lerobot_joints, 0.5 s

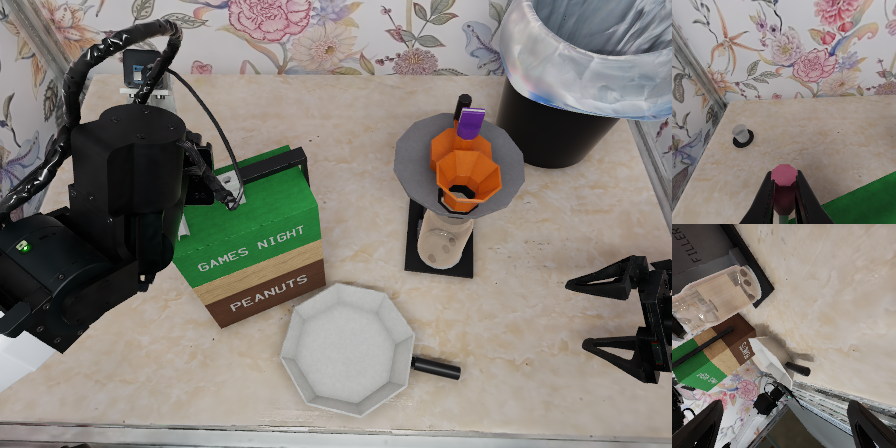R joints -35 85 52 -75 -49 4, 217 -302 121, 28 73 -62, -61 -37 -70, 92. L joints -34 69 67 -26 -40 -9, 346 196 318, 92 16 -35, 11 -98 -16, 16. Camera 3 -1 710, 51 3 -86, 3 -100 -2
{"right_j1.pos": -35.2, "right_j2.pos": 84.8, "right_j3.pos": 51.8, "right_j4.pos": -74.7, "right_j5.pos": -48.9, "right_j6.pos": 3.8, "right_grip.pos": 97, "left_j1.pos": -34.2, "left_j2.pos": 69.3, "left_j3.pos": 66.8, "left_j4.pos": -25.7, "left_j5.pos": -39.7, "left_j6.pos": -9.0, "left_grip.pos": 17}

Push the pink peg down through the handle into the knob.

{"right_j1.pos": -35.2, "right_j2.pos": 84.8, "right_j3.pos": 51.8, "right_j4.pos": -74.7, "right_j5.pos": -48.9, "right_j6.pos": 3.8, "right_grip.pos": 98, "left_j1.pos": -49.2, "left_j2.pos": 66.9, "left_j3.pos": 58.4, "left_j4.pos": 2.0, "left_j5.pos": -58.2, "left_j6.pos": -1.7, "left_grip.pos": 10}
